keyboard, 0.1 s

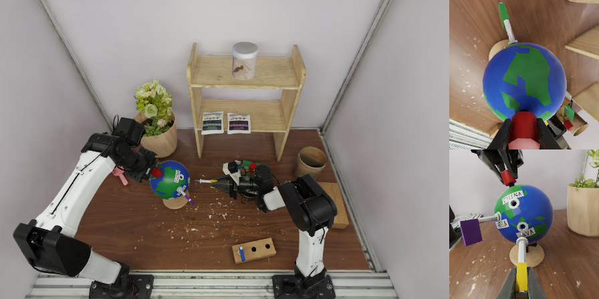R -41 740 448, -100 4 7, 7 9 99, 9. L -243 648 437, 26 92 28, 43 -37 82, 28. Camera 883, 0 77 64, 100 0 0

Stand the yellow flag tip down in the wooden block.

R> d3 f2 s5 k2 l2 x9 L> x14
